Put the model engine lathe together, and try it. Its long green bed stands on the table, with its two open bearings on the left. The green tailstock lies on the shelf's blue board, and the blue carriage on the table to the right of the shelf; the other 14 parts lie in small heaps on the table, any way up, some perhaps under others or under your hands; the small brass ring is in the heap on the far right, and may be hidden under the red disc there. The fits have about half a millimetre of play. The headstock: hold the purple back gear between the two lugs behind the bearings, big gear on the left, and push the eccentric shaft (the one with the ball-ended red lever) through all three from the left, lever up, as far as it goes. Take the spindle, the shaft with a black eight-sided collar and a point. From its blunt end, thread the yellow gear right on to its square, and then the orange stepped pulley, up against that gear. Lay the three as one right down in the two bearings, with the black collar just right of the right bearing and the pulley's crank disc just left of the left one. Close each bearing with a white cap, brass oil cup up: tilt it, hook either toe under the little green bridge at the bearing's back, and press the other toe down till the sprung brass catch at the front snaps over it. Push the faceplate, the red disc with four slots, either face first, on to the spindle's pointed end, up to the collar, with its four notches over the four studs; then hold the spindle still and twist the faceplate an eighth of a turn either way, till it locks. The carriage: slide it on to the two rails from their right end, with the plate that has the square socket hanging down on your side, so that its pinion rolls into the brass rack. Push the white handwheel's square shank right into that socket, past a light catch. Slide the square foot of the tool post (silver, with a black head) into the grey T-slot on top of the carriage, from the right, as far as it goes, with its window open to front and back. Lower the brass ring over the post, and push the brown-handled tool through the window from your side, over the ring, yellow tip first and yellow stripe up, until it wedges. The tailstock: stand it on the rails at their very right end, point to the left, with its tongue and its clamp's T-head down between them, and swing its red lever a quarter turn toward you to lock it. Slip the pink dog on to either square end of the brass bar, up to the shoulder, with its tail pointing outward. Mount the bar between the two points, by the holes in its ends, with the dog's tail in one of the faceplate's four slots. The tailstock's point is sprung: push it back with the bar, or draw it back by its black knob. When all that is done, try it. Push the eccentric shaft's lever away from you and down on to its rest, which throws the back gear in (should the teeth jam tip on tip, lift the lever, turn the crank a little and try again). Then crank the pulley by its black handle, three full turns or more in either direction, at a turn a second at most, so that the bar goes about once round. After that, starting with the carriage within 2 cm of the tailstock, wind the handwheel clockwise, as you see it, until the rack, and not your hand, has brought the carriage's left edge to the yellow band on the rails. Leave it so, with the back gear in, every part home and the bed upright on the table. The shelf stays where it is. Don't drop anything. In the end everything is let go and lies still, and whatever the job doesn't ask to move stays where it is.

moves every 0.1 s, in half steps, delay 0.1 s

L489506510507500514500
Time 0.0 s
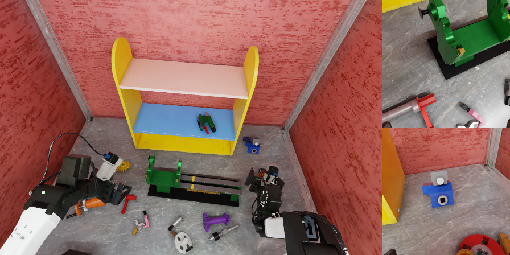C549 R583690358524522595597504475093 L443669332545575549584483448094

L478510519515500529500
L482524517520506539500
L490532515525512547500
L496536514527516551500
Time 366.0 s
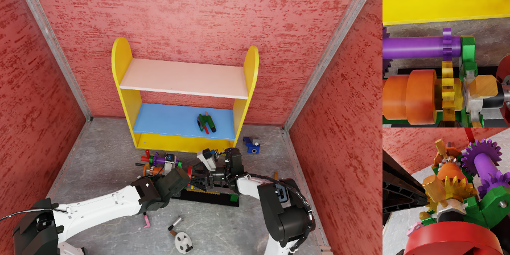C549 R502685348402520503511539591075 L485681345509571570599500488008

R489504502
R492502502
R489502502
R486502503
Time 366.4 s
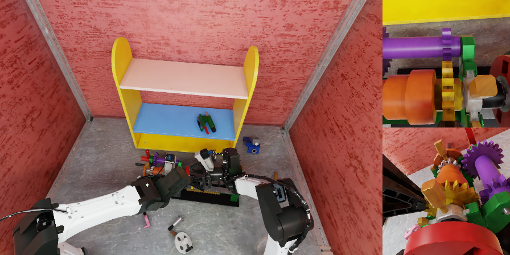C549 R500685348402520504511539592075 L485681345509571570599499488008

R492502502
R493502503
R494502501
R494502501
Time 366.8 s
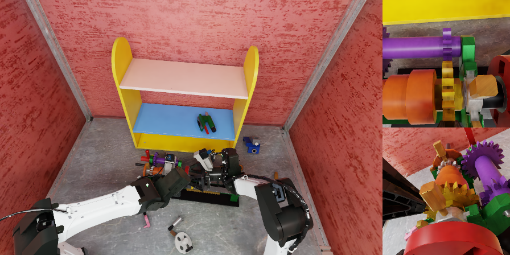C549 R500686348402520504511540591075 L485681345509571570599500488008

R494502501
R494502501
R494502501
R494502501
R494502501
R494502501
R494502501
R494502501
R494502501
R496502507517498499490
R495502511530500498490
R495502511545500496490
R495500511554500494490
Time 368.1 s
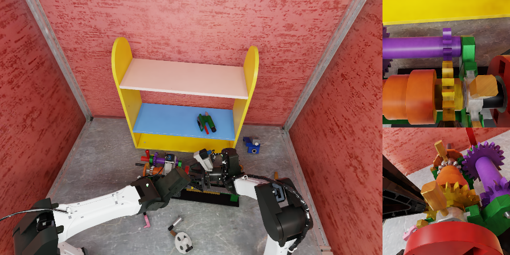C549 R500686348402520504510534594075 L485681345509571570599500488009

R495498511559502493490
R494498513562504492490
R495496511565506492490
R494494513566508490490
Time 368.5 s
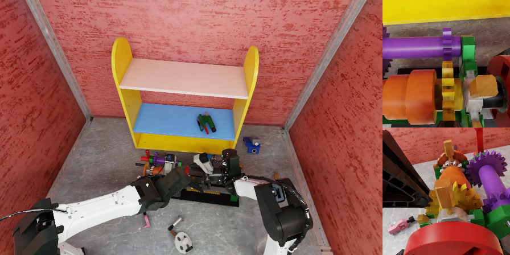C549 R500686348402519506508510599075 L485681345509571570599500488009

R494494513566508490490
R494492513566508490490
R494490513568508491490
R494490513568508491490
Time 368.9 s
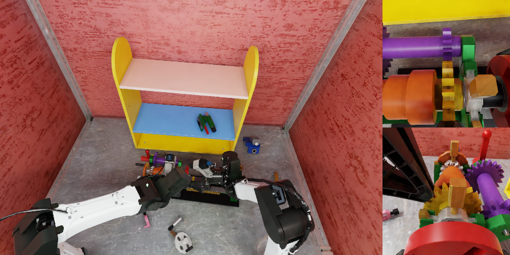C549 R500686348403519512509485598075 L485681344509571570599500488009

R495494508556506491490
R495498504541506491490
R494500501530506493490
R494500501520506494490
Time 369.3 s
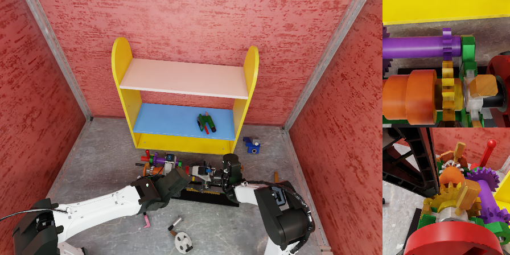C549 R500686349403519515509467594075 L485681344509571570599500488009

R494500501513506494490
R494500501508504495490
R494500501505504496490
R494500501505504496490
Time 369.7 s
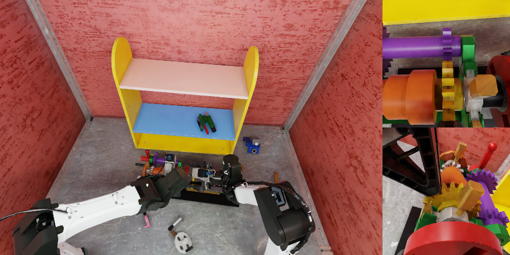C549 R500686349403518517509462592075 L485681344509571570599500488009

R494500501505504496490
R494500501505504496490
R494500501502504497490
R494500501502506497490
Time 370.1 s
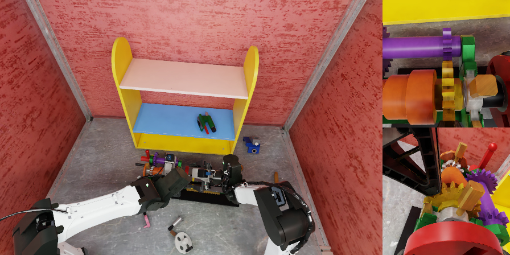C549 R500686349403518517509461592075 L485681344509571570599500488009

R494500501502506497490
R494500501502506497490
R494500501502504497490
R494500501502504497490
R494500501502504497490 L500500500500500500515
R494500501502504497490 L500500500500500500515
R494500501502504497490 L500500500500498500512
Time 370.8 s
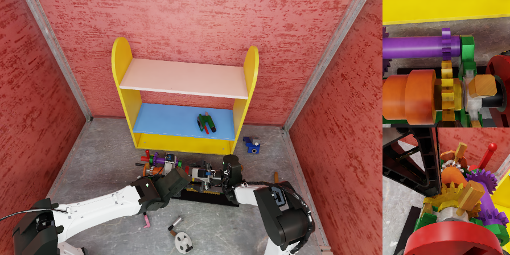C549 R500686349403518517509461592075 L486681345511571570599498487022

R494500501502504497490 L493500500
R494500501502504497490 L493502500
R494500501502504497490 L493500500
R494500501502504497490 L493500500
R494500501502504497490 L493500500
R494500501502504497490 L493500500
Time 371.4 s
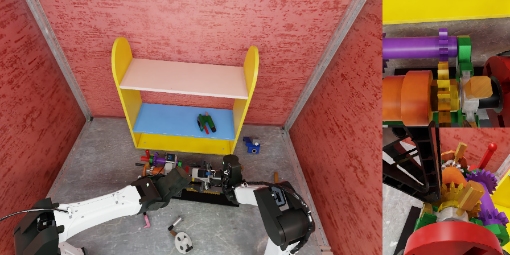C549 R500686349403518517509461592075 L486681345510571570599498487022

R494500501502504497490 L493500500
R494500501502504497490 L493500500
R494500501502504497490 L494500501
R494500501502504497490 L496500500
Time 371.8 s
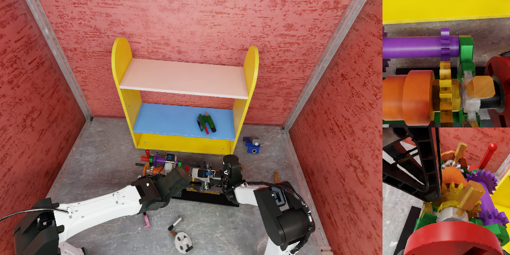C549 R500686349403518517509461592075 L486682345509571570599499488022

R494500501502504497490
R494500501502504497490
R494500501502504497490
R494500501502504497490
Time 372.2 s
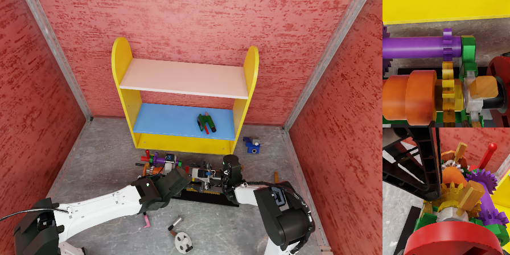C549 R500686349403518517509461592075 L485681345509571570599499488022

R494500501502504497490
R494500501502504497490
R498500503 L500490488
R501500503501502498490 L500482481
R502500504500500500490 L499476476
R502502504 L501474479
R502502504500502500519 L499470483
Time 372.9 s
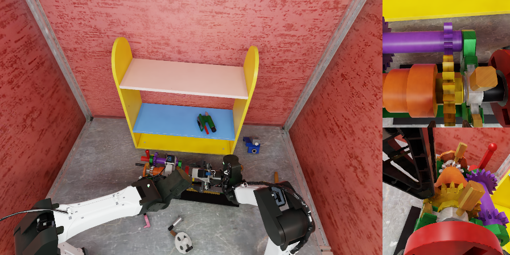C549 R500686349403518517509461592075 L485681342507572569599501488022

R502502504500502500519 L498470484
R502502504500502500517 L499468483
R507508504 L500468481
R507512504492504497500 L499468483
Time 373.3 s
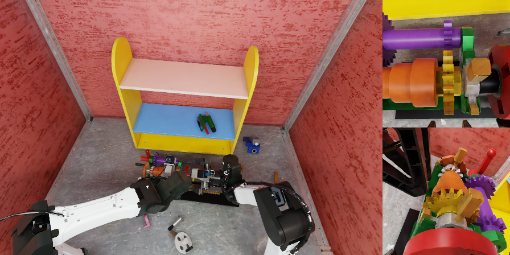C549 R499684349403517517508458590093 L485679340507572569599501489022

R507512504492502497500 L498470484
R507510504492502497500 L498474489
R505510503494502498500 L498478492
R502508501 L500482493
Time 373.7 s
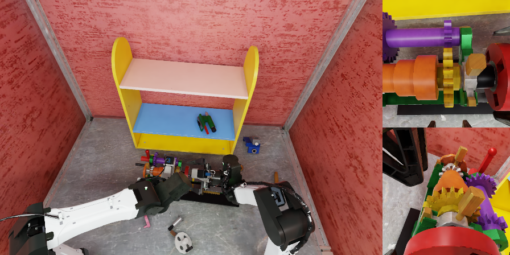C549 R499685348403518517508460591093 L484678339507572569599501489022

R502504501 L502482494
R503504502 L502482494
R502502501 L502484497
L501490498
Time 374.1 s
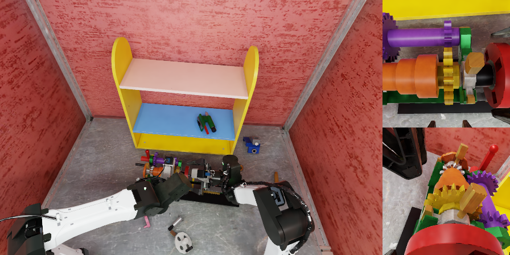C549 R499686348403518517508461592093 L484676338508571570599500489022

hold
hold
hold
R511502490500494500500
R520506480500488500500
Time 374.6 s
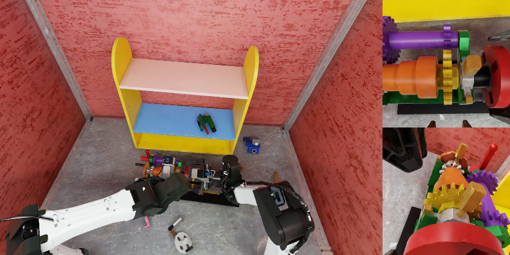C549 R499686349403518517509461592093 L485675338508571570599499489022

R541520484487498494500
R554532487477506492500
R564514489469518489500
R570490488470524488500
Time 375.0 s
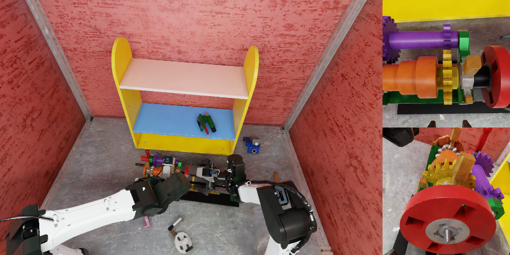C549 R508691350405524520513471595093 L485675338508571570599499489022

R574466495474530488500
R578464505475534487500
R554486501478524490500
R553494510475526491500
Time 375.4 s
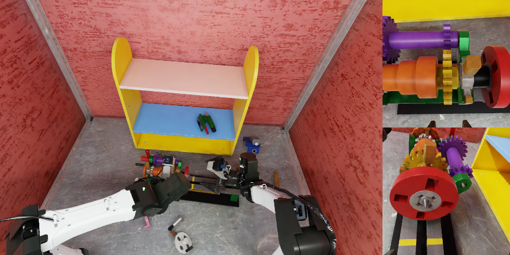C549 R520685352411532533528479594093 L485675338509571570599499489022

R556486520477530492500
R553476522484526492500
R558468528485530493500
R563470528482532491500
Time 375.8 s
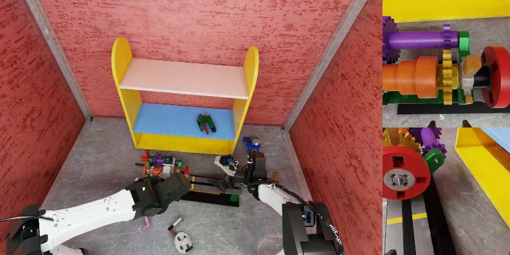C549 R528686356417539541539488591093 L485675338509571570599499489022

R553478522485526493500
R559476523484530492500
R564478522481532493500
R551476516485526493500
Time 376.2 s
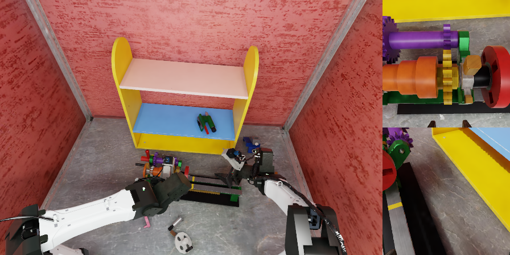C549 R538685361428548550555496584093 L485675338509571570599499489022

R558474521484528492500
R561478520481532493500
R549478517486524496500
R556484520482528495500
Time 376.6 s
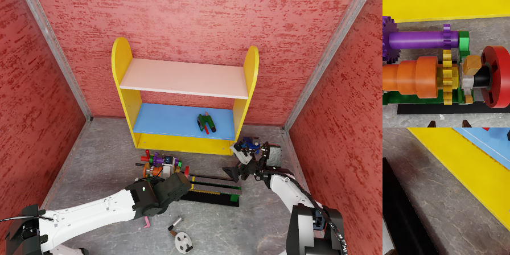C549 R549683366438555556568501574093 L485675338509571570599499489022

R561492523477532495500
R549492520482526495500
R559500523480528494500
R563506524477532495500
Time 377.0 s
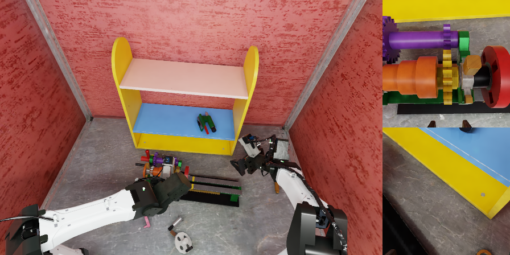C549 R557681370448561559578505563093 L485675338509571570599499489022

R553504525482526495500
R558504528480530494500
R562506530477532495500
R554504527482528495500
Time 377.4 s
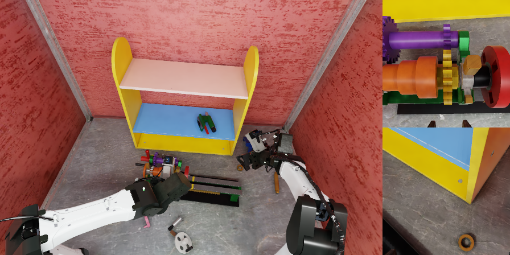C549 R567682375459569560587509549093 L485675338509571570599499489022

R561510527478532493500
R564514527474534493500
R567516536472540492500
R568518534469542492500
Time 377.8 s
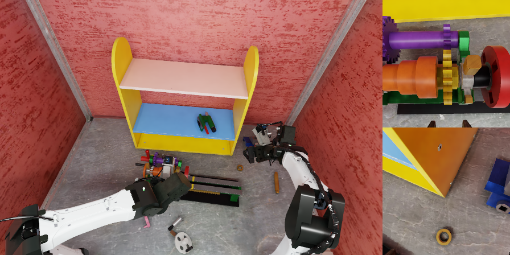C549 R577684382472577558594510532093 L485675338509571570599499489022

R558520525465544492500
R549520524465544492500
R541518521465544487500
R533518519465544485500
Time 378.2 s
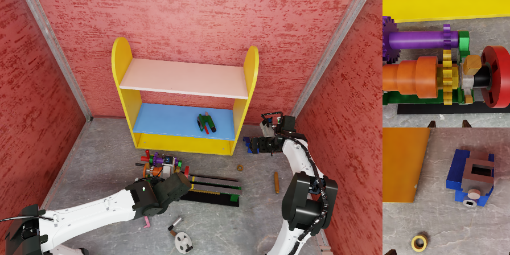C549 R587687389488586550599509509093 L485675338509571570599499489022

R516512520475532487500
R495504518485518490500
R485500512491508492500
R486494515497504493500
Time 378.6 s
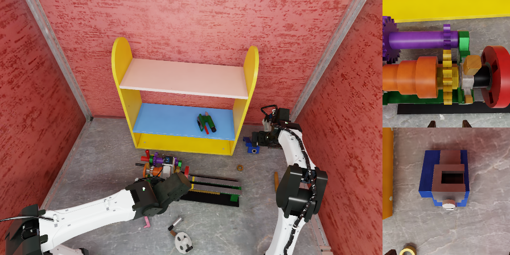C549 R589689393499591542600503495093 L485675338509571570599499489022

R488494516
R485494516
R485494519
R484494518500498496500
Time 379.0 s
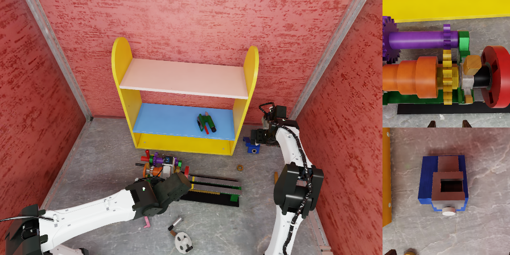C549 R589688396502591542600502493093 L485675338509571570599499489022

R483494515
R482496510
R484494506
R486496503
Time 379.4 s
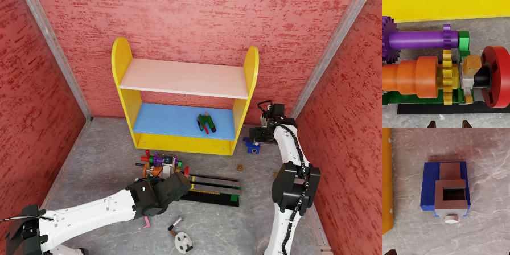C549 R588688398503590543600501492093 L485675338509571570599499489022

R489496502
R488494504
R488494504
R489496502
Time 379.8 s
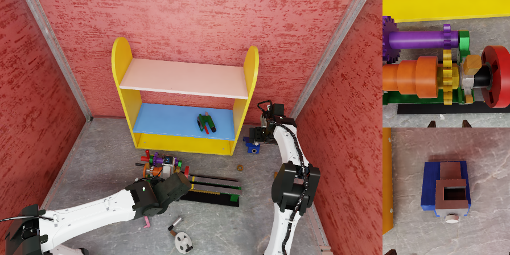C549 R588688398503590543600500493093 L485675338508571570599499489022

R492498502
hold
hold
hold
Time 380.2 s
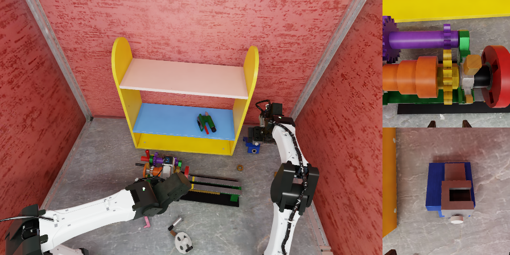C549 R586687398502590543600500493093 L485675338508571570599499489022

hold
R501526513
R503554525
R502574537
R503576540
R501554536
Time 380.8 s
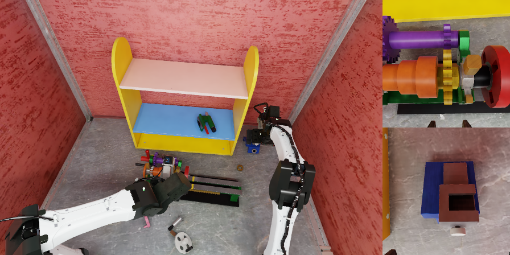C549 R587698401502592539600501493093 L485675338508571570599499489022

R502534534508498498500
R501522532511498498500
R501518532508500498500
R502520527508500498500
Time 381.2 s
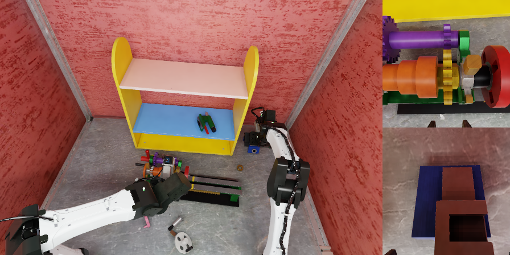C549 R587704404502591541600500494093 L485675338508571570599499489022

R500516522
R501512517
R501510517
R501514517
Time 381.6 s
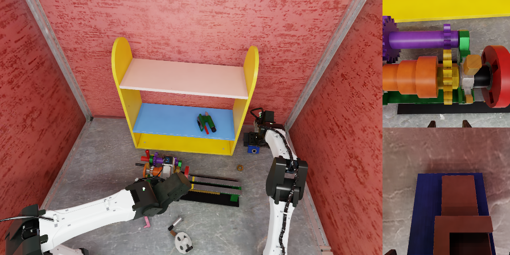C549 R587706406503591541600500494093 L485675338508571570599499489022

R499516516
R499510516
R499504516
R500498514
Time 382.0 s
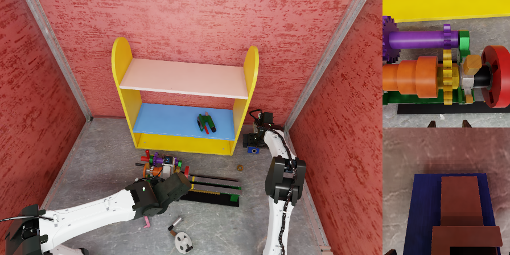C549 R587710406502591540600500494093 L485675338508571570599499489022

R500496514
R501496513
R500496512
R501496510
R501496510
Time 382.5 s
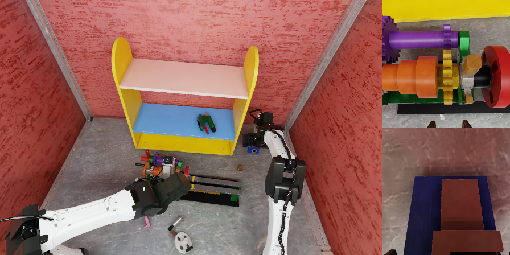C549 R587709407503591541600500494093 L485675338508571570599499489022

R499496509
R498498506
hold
hold
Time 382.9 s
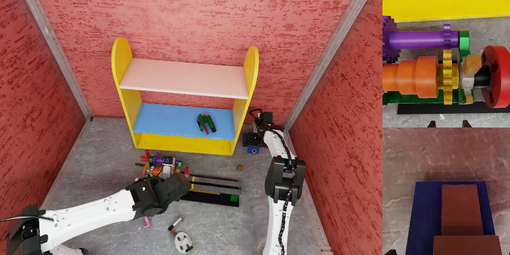C549 R587709408503590543600500494093 L485675338508571570599499489022

hold
R501502498497500501460
R501502498497500501460
R501502498497500501460
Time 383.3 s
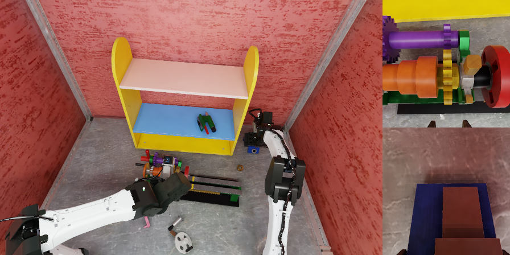C549 R587709409503590543600500494072 L485675338508571570599499489022

R500502496497500501460
R502502494497500501460
R500502496497500501460
R502502494
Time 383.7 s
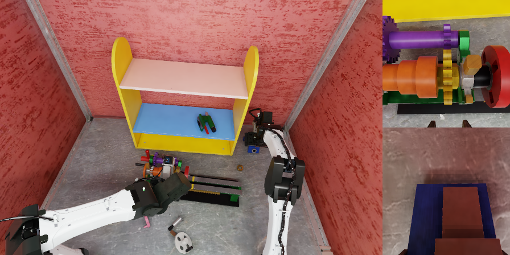C549 R587709409503590543600500494072 L485675338508571570599499489022

R502502494
R502502494
R500502496
R502502494
R502502494
R500502496
R500502496
R500502496
R500502496
R498502496
R498502496
R500502496
R500498481492500502490
R499496468484500502490
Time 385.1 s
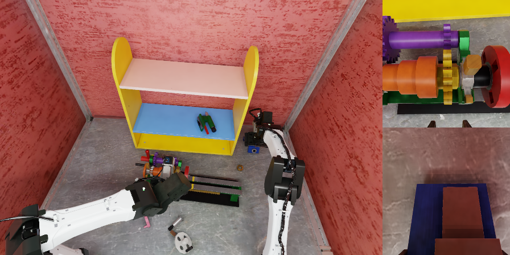C549 R587709409503590543600500494072 L485675338508571570599499489022

R498466484493500503490
R497438508503500502490
R501418520521502501490
R505398529536506499490
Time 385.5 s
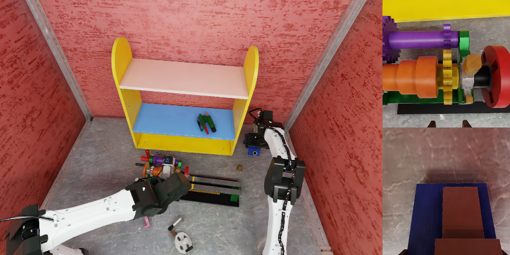C549 R586708404502594535600500494072 L485675338508571570599499489022

R499400502540506497490
R492390478540506497490
R488386466541506495490
R492386497544504495490
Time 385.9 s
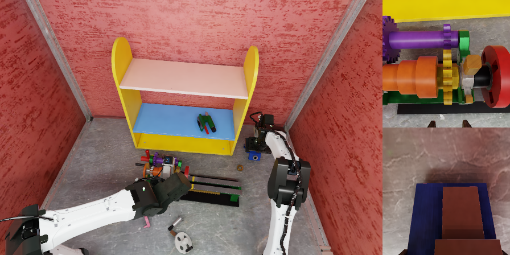C549 R585707393502595533600501492072 L485675338508571570599499489022

R493388503551504495490
R490394501555502492490
R484400478552502493490
R484400499549502494490
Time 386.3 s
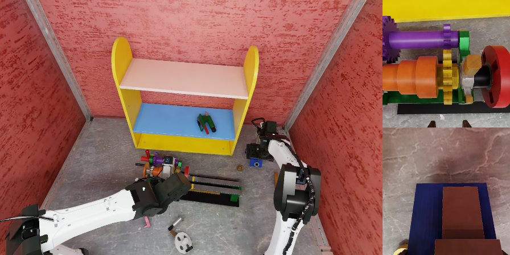C549 R584704383503593536600501490072 L485675338508571570599499489022

R487396506556500493490
R489402502559500493490
R488410478556500493490
R492410495553500496490
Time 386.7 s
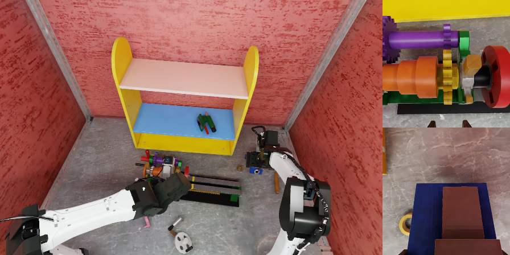C549 R581702372504590542600500490072 L485675338508571570599499489022

R490410501557500496490
R488414500560498496490
R485420479560496496490
R486420496554496497490
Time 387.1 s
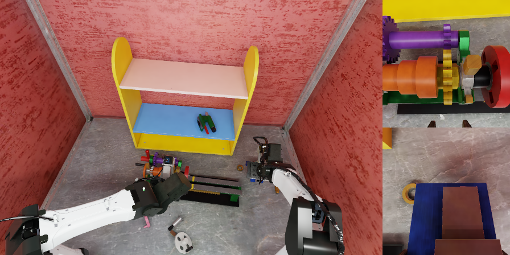C549 R579701358505587550600500491072 L485675338508571570599499489022

R493418500559496497490
R494420498563494498490
R495426478565494499490
R494424494560492498490
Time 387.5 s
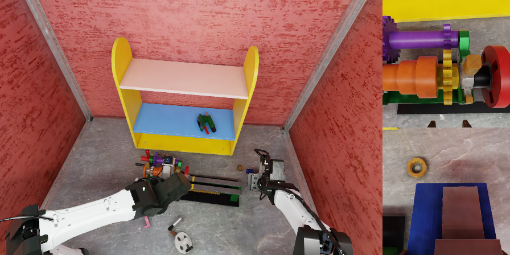C549 R577701347504582557600501491072 L485675338508571570599499489022

R511430502557502496490
R524436503556512493490
R532448487553518491490
R531446496549518491490
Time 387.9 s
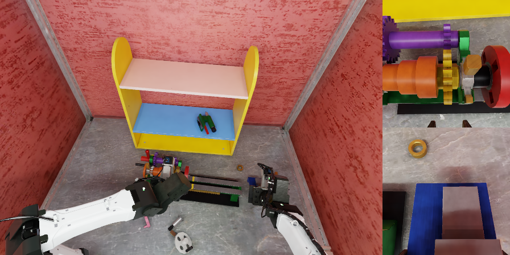C549 R578702338506577563599501490072 L485675338508571570599499489022

R512446503549514491490
R496444509551510490490
R487448506551510490490
R485446512549508494490
